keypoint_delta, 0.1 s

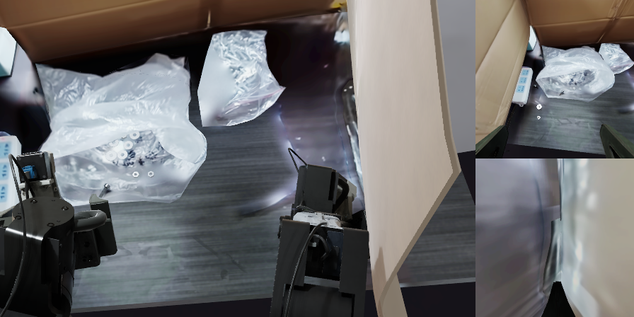R 230 1046 400, 73 67 14, 67 -74 9, 0. L -222 754 338, -16 56 81, 98 3 17, 92. Camera 1059, 0 88 48, 100 0 0

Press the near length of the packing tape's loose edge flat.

R502505493501501492501501493 L500500500
